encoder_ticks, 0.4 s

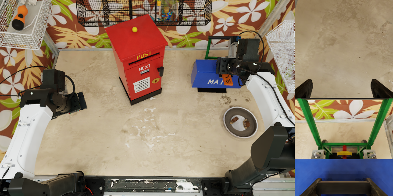R joints -2 101 89 -36 -1 0, 488 -316 205, 67 -2 -74, -3 -100 0, 64. L joints 3 78 71 -63 -6 -16, 297 334 176, 32 11 -94, 34 -94 1, 92. Camera -5 10 855, 45 2 -89, 1 -100 -2
2026,3193,3065,1642,2041,2049,64,2083,2936,2853,1329,1985,1861,92

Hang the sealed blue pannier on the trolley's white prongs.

2026,3154,2982,1719,2043,2056,23,2083,2936,2853,1329,1985,1861,92
